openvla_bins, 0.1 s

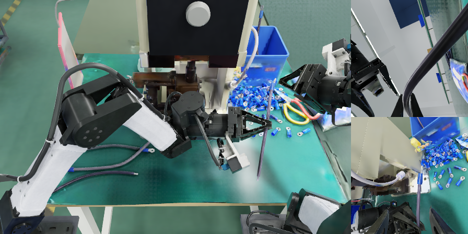R 262 -66 667, -43 -15 89, 77 46 45, 54. L 215 20 706, 99 0 -17, 16 33 93, 8. Camera 708, 2 -67 -74

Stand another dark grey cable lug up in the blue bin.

128 128 128 128 128 128 151 128 128 128 128 128 128 0
